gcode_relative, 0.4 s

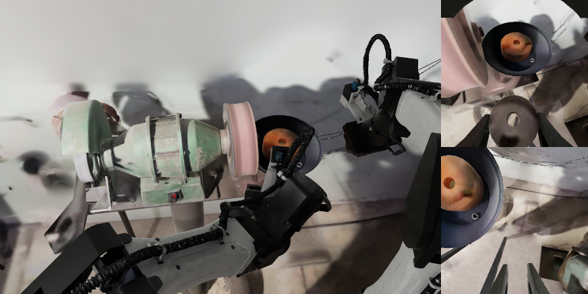R 359 -343 115, 35 3 -93, 9 -100 0, 21. L 277 -136 125, 73 -31 -61, -37 -93 4, 53. Camera -74 43 765, 60 -12 -79, -20 -98 0

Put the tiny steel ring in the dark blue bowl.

T1 G91 G1 X-19.2 Y-33.4 Z13.9 A-0.1 B-4.0 C-9.2 S20.9
T2 G91 G1 X22.0 Y-42.2 Z-7.3 A0.7 B1.1 C3.3 S13.1
